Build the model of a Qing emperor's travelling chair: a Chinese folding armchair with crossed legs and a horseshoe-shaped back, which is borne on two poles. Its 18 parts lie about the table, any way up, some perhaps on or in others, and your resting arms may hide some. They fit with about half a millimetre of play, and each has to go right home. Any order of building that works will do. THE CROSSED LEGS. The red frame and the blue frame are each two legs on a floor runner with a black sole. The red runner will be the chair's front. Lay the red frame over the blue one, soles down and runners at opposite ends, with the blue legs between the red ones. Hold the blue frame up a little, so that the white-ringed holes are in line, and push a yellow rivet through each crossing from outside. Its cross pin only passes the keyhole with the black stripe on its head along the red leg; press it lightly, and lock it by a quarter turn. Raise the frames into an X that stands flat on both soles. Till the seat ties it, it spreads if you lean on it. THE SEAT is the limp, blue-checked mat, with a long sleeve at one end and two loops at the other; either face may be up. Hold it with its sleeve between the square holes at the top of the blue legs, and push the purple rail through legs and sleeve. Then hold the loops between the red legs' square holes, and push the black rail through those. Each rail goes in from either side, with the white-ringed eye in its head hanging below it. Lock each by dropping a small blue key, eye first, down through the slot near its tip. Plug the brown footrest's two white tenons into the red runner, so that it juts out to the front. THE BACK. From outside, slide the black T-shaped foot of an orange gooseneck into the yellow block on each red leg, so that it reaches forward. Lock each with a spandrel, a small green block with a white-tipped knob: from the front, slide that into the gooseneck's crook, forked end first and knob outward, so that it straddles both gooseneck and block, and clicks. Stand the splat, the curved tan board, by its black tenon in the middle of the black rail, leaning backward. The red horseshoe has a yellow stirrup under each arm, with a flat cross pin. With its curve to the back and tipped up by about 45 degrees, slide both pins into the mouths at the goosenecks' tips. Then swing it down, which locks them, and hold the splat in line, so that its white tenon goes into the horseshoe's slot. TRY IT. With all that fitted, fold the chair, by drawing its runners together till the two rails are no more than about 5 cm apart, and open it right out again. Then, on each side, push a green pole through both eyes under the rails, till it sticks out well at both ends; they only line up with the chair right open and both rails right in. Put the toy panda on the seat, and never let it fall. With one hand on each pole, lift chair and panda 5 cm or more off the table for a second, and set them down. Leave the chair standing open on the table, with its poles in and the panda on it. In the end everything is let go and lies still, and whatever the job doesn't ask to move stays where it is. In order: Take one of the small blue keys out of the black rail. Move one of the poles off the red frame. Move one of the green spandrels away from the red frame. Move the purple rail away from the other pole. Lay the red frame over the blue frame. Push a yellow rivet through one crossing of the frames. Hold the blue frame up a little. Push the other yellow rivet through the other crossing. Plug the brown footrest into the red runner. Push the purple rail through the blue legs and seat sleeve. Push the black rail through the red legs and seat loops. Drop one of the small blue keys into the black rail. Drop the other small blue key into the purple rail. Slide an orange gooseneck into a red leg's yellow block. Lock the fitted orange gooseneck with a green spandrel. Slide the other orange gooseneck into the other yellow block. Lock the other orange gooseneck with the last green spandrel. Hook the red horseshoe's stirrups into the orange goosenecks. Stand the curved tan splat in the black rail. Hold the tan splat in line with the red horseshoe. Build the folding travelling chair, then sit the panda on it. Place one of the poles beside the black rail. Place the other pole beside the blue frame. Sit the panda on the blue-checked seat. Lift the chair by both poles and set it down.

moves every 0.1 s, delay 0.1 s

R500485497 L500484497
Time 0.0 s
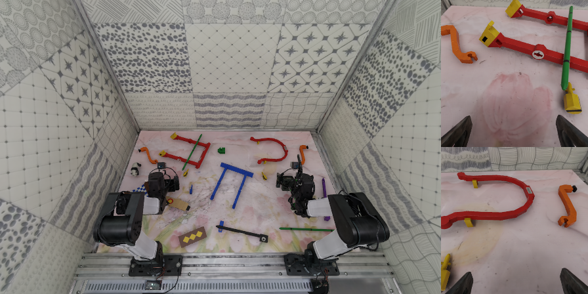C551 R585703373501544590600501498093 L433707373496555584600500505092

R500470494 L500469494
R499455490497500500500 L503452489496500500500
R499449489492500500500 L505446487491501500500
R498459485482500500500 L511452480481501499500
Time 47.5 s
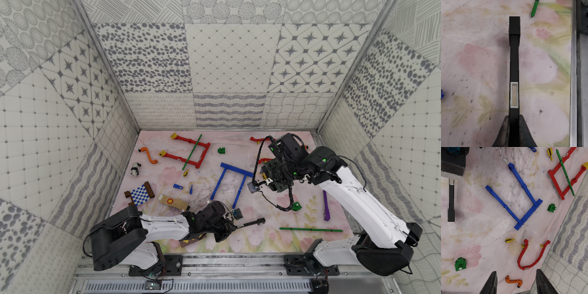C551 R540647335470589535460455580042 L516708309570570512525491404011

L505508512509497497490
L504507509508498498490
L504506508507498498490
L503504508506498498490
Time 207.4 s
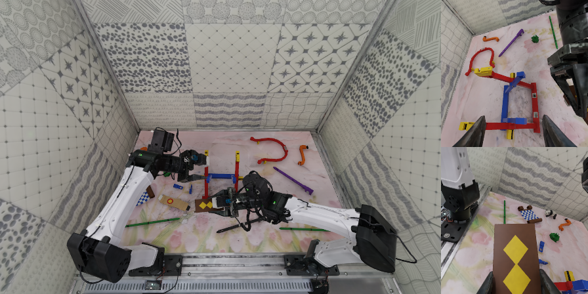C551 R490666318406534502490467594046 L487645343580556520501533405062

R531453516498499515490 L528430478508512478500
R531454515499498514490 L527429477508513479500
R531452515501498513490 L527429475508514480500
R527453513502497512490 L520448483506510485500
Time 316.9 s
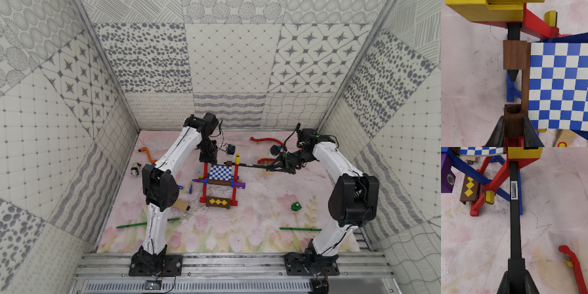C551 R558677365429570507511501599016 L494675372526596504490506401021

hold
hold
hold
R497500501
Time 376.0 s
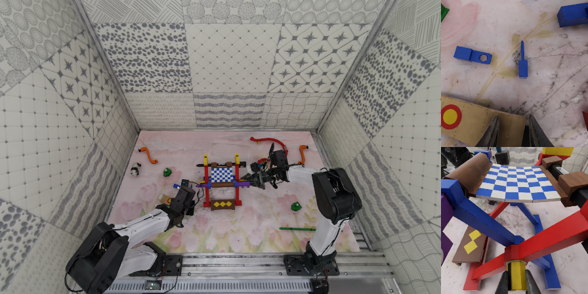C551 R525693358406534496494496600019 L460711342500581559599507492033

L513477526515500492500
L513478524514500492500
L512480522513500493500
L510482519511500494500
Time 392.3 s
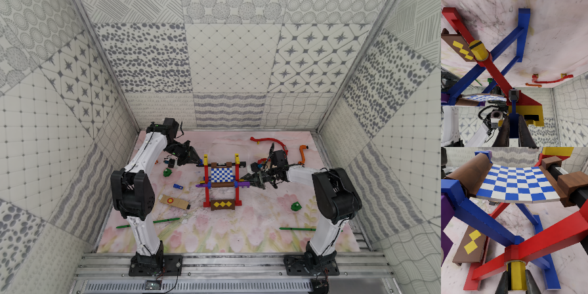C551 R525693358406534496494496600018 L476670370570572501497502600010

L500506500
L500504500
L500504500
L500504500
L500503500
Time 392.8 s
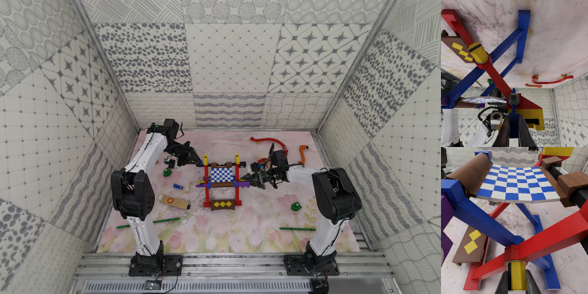C551 R525693358406534496494496600018 L476672370569572501497502600010

L500502500
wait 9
L500502500499499499514
L500501500499499499512
L500501500500499499510
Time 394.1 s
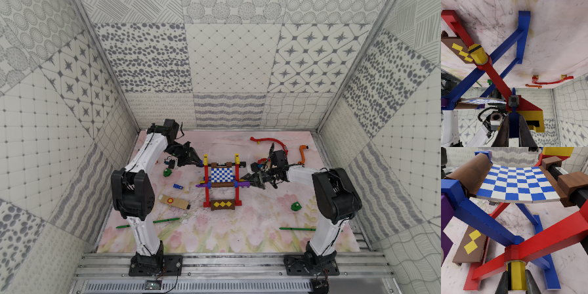C551 R525693358406534496494496600019 L476672370569572500497502600017

hold
L500498501
L500497501
L493488500
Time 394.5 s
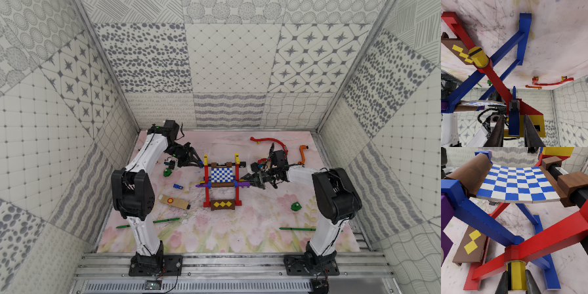C551 R525693358406534496494496600019 L476673370569572500496503600022

L485480499
L479472499
L478469497
L487480494498503499500
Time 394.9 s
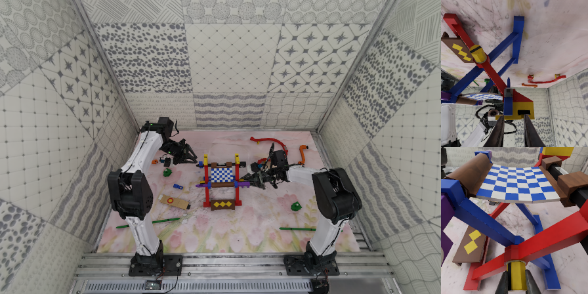C551 R525693358406534496494496600019 L471667371569572505493500600022

L496493491496504499500
L502502492495504499500
L503505494495503498500
L503503497497502498500
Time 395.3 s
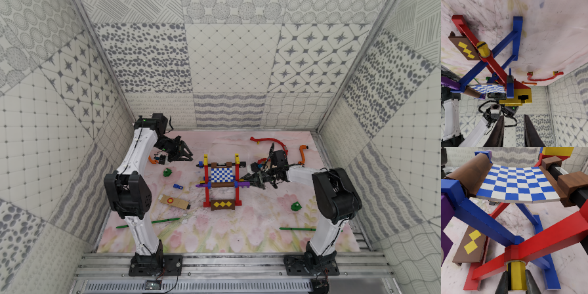C551 R525693358406534496494496600019 L468663370569573504494500600022

L503502498498502498500
L503501499
L502500500
L502499500
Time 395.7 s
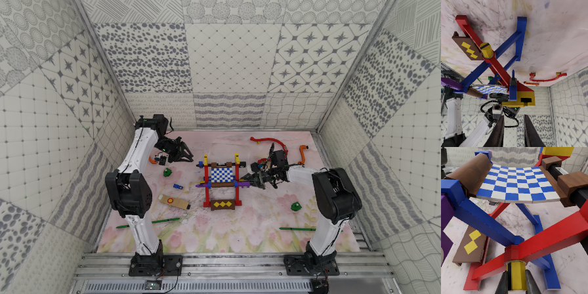C551 R525693358406534496494496600019 L468664370569572501496503600022

L501498500
hold
hold
hold
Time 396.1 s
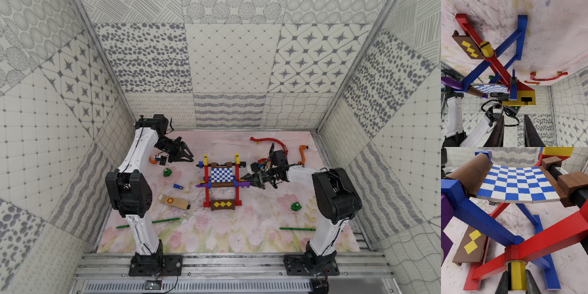C551 R525693358406534496494496600019 L469664370570571501496503600022

hold
L491512499500503504505
L482524498501505507505
L476532497501507509500
L470541496501507512506
L468546495501508514506
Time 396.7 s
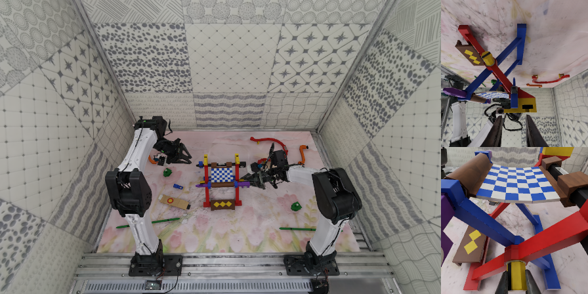C551 R525693358406534496494496600019 L465668369568573499500501600027

L469544496502509514500
L468544498503509514506
L466545499503510514505
L467543498503509514500
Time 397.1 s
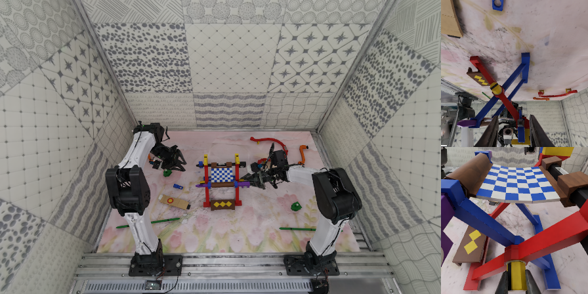C551 R525693358406534496494496600019 L459678368561579495507501600034

L466544498503509514505
L467543497503510514505
L468541498503509514500
L475532499502507511500
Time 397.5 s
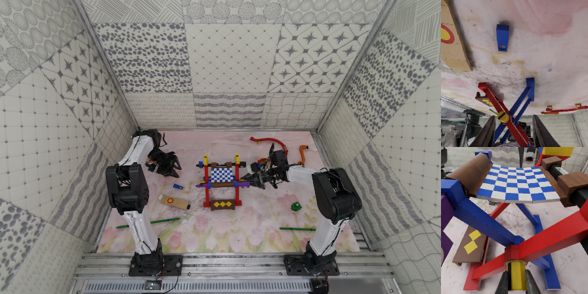C551 R525693358406534496494496600019 L450690367551585492516500599041

L477528499502506510500
L479525499502505510500
L479525497501505509500
L481524497501504509500
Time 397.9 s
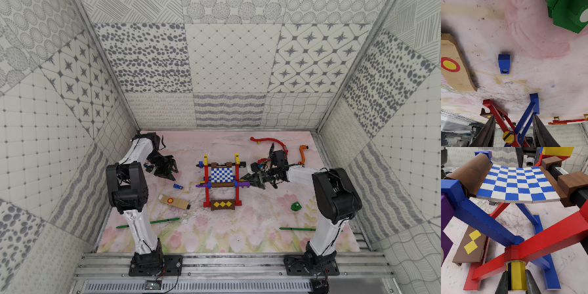C551 R525693358406534496494496600019 L445696367546588491521499598041

L483521497500504508500
L484519497500503507500
L485518498500503506500
L485518497500502506500
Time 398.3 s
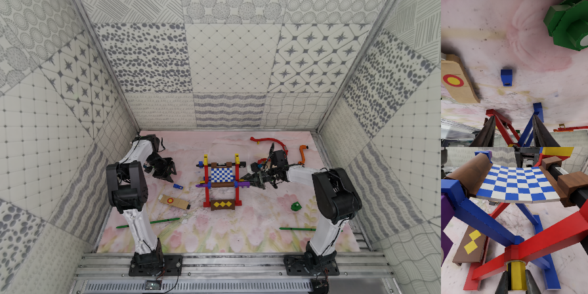C551 R525693358406534496494496600019 L442700366541591491525498597041

L486518496499502506500
L487516496499502506500
L489513497499501505500
L490511497499501505500
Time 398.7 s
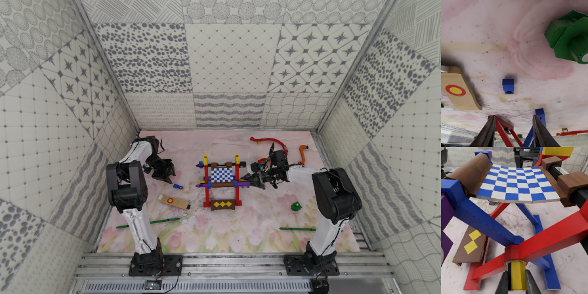C551 R525693358406534496494496600019 L440702366540591491527498596041

L491510496499500504500
L492509496498500504500
L492509496498500504500
L493507497499500504500
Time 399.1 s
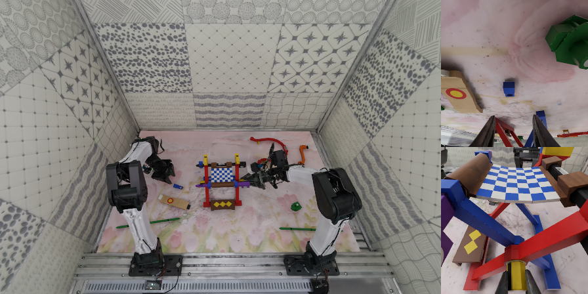C551 R525693358406534496494496600019 L440703366539592491527498596041

L496505498
L498503499
hold
hold
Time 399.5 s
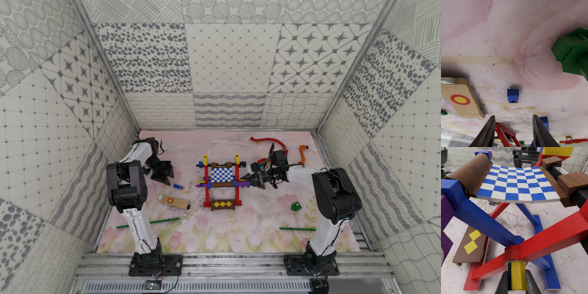C551 R525693358406534496494496600019 L438705366536593490527500596041

hold
hold
L505507499
L508514498
L510518497
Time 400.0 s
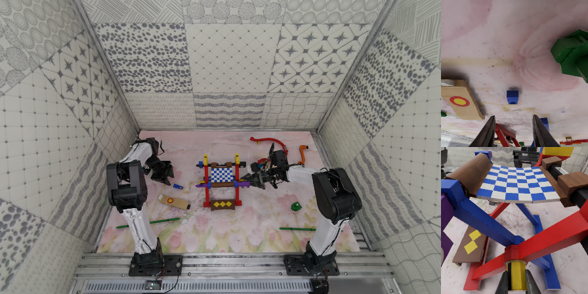C551 R525693358406534496494496600018 L438706365536593490527500596041

L509516500
L509512503
L509510503501500499490
L508510502500500499490
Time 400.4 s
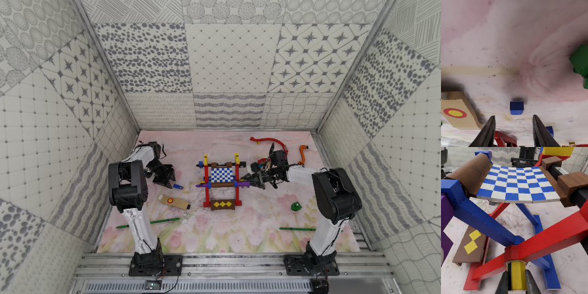C551 R525693358406534496494496600018 L439710364535593490527500596041

L508510501500500499495
L509510501
L509509500
L509508501
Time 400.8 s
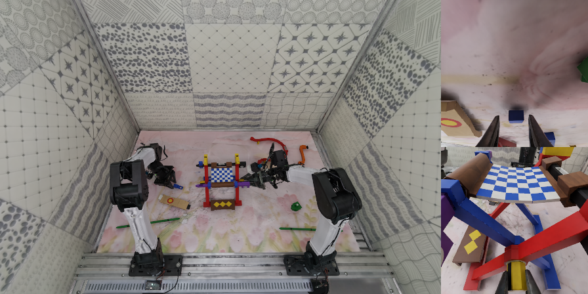C551 R525693358406534496494496600018 L440714364535593490527500596032

L508505501
L507503501
L506501501
L506501500
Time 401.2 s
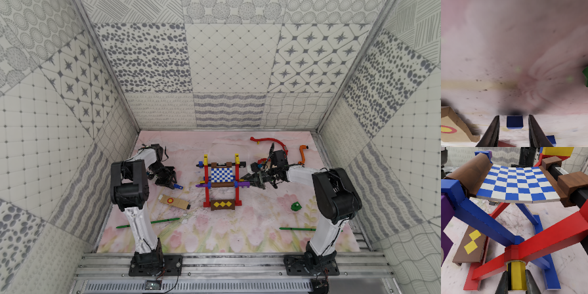C551 R525693358406534496494496600018 L441715364535593491527499596032

L506501499
L506501499
L505501499
L504500500
L503500500
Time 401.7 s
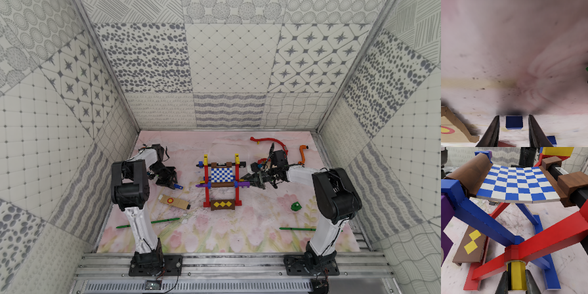C551 R525693358406534496494496600018 L442716364535593490527500596032

hold
hold
hold
L500499500500500500468
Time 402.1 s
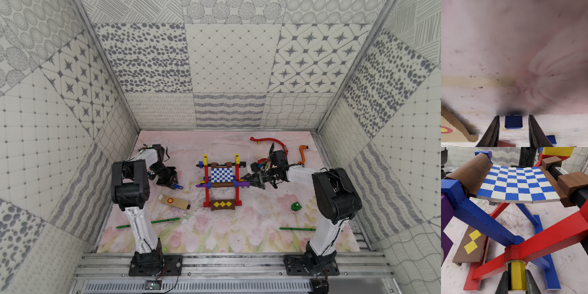C551 R525693358406534496494496600018 L442716364536593490527500596032

L500500500500500500468
L499499500500500500485
L499500500500500500484
L500500500500500500484
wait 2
L500490500
L500480500
L500470500
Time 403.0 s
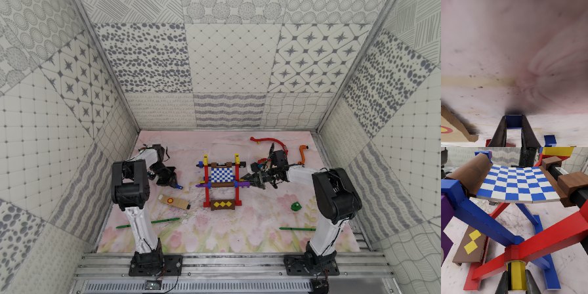C551 R525693358406534496494496600018 L442715364536593490527500596016

L500462501
L500467500
L500474499
L500482498
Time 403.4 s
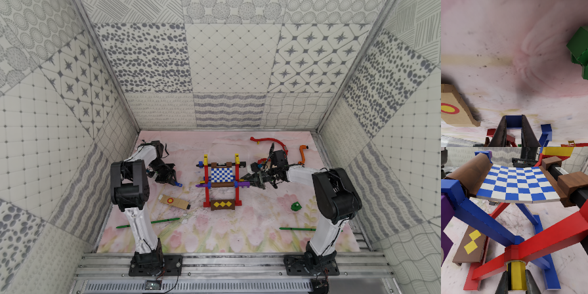C551 R525693358406534496494496600018 L442710365536593489527501596016

L500486499
L500486500
L500486501
L500487502
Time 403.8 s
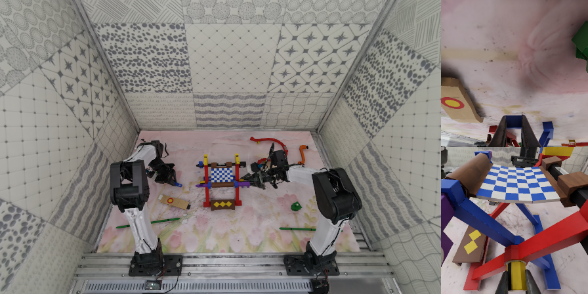C551 R525693358406534496494496600018 L442708364536592488527502596016

L500491502
L500496501
hold
hold
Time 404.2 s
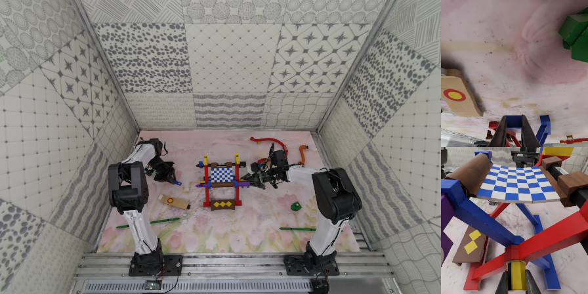C551 R525693358406534496494496600018 L442705364536593490527500596016

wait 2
L504491498503506504490
L508481495506511508490
L511472493509516512490
L509468492511518515490
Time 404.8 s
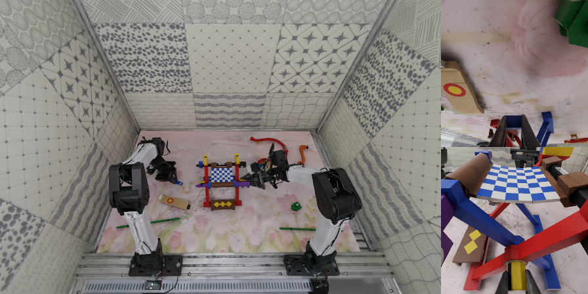C551 R525693358406534496494496600018 L445702364533594491532498595016

L505470491510518516490
L502472491510518517490
L501472492510518517490
L502470493512518517490
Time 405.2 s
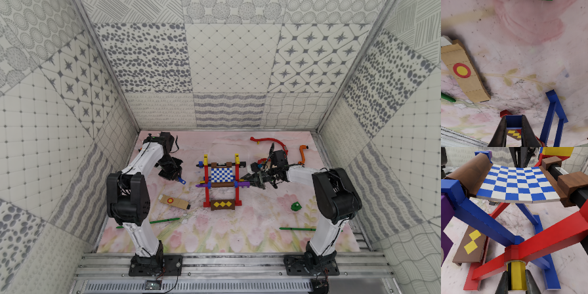C551 R525693358406534496494496600018 L451691361521598497550492586016

L502469495513518517490
L502468495513517517490
L502468497514517517490
L502467497515517517490
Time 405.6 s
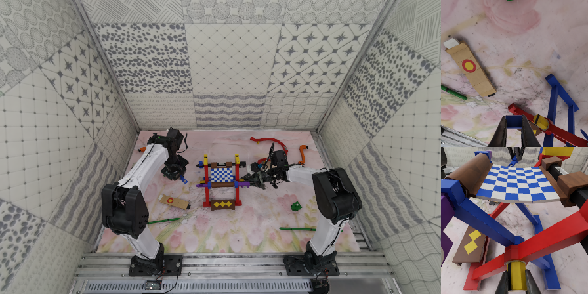C551 R525693358406534496494496600018 L456680357509599507566489574016

L503467497516516517490
L503467498517516517490
L503471500517515517490
L503474501518514517490
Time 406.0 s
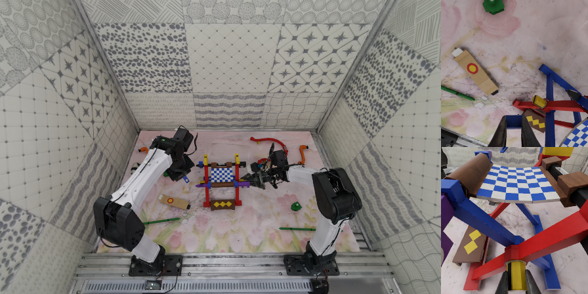C551 R525693358406534496494496600018 L461670354500598521579488559016

L504479502519513516490
L505482502520513516490
L506487503521513515490
L508489505522513515490
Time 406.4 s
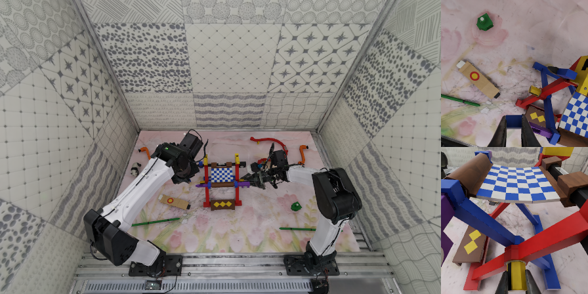C551 R525693358406534496494496600018 L465663349493593536589489543016

L509491507523512514490
L510490509524512514490
L511490509525511513490
L513489509527510511490
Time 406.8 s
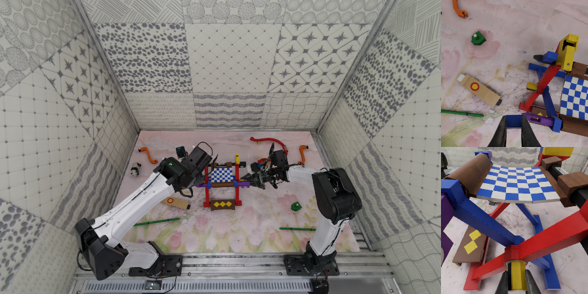C551 R525693358406534496494496600018 L470662345491585552596494526016

L515489508528510509490
L517487507529509508490
L517486508529507506490
L517485508527505505490
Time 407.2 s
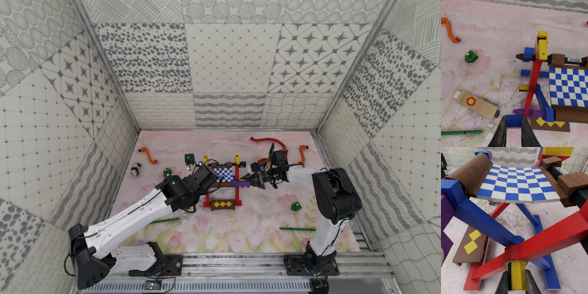C551 R525693358406534496494496600018 L474662342494574567599498512016

L513486509524503503490
L508490511519500502490
L503494511514498501490
L501497511511497500490
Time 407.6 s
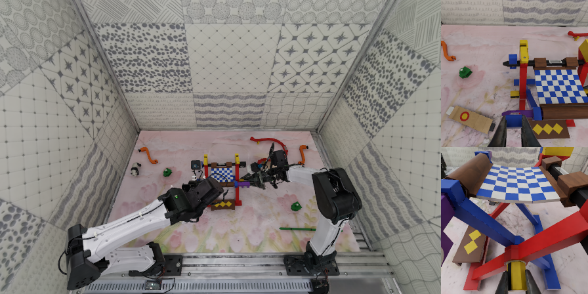C551 R525693358406534496494496600018 L479661341498560580600500502016

L502500509509498500490
L502502508508498500490
L502502507508498500490
L501499507508498500490
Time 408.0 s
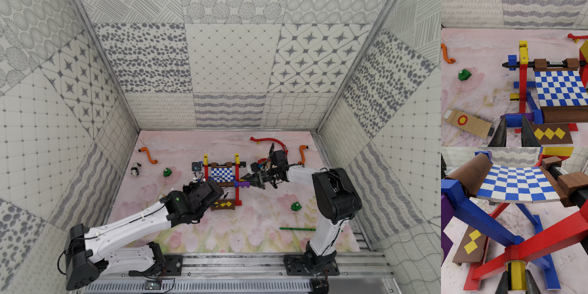C551 R525693358406534496494496600018 L480663342498557582600501502016

L501496507507498500490
L500493508507497499490
L500493507506497499490
L499494507506497500490
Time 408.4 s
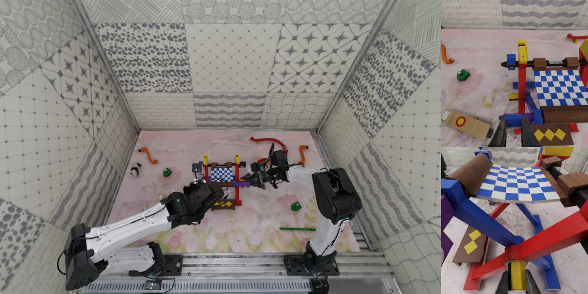C551 R525693358406534496494496600018 L480664342498556583600500502016

L499494507506497500490
L500496506505498500490
L500498504503499500490
L500500502
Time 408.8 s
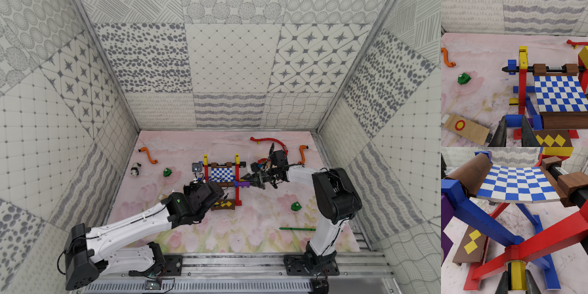C551 R525693358406534496494496600018 L480662343497552585600500504016

hold
hold
hold
hold
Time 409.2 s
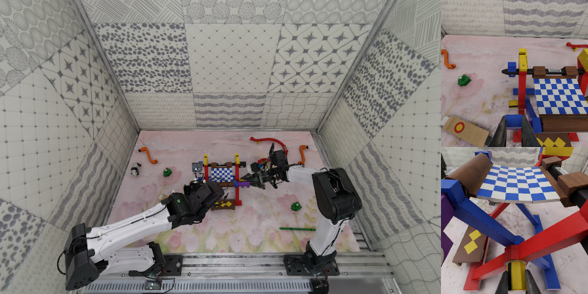C551 R525693358406534496494496600018 L480662343497551586600499504016

L500504499
L500507499498500501490
L500506499
L501504500
L501504499
L501503499
L501503499
L500503500
L500503500
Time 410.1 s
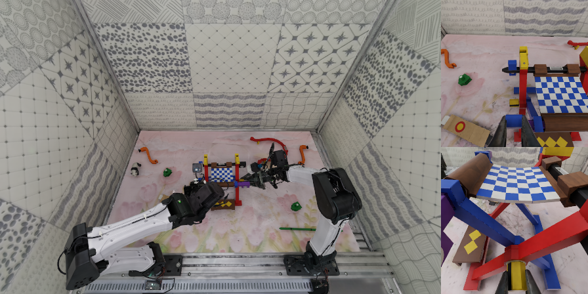C551 R525693358406534496494496600018 L480663343497552586600501504016

L500502499
L501502499
hold
L500503500
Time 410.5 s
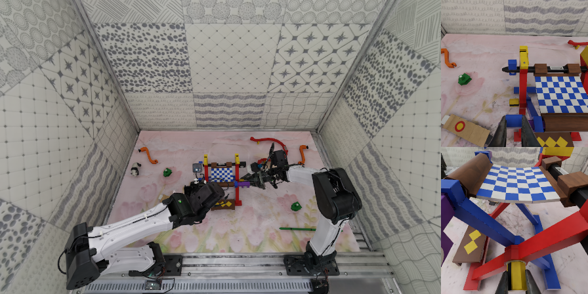C551 R525693358406534496494496600018 L480664343496552585600500504016

L500504499
L500505499
L501505500
L502505500
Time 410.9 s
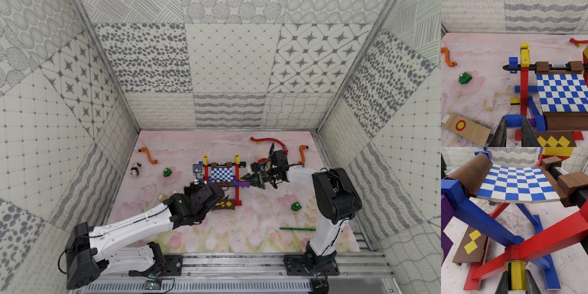C551 R525693358406534496494496600018 L480665343496552585600501504016

L502506500
L501507500
L501509500
L501507499
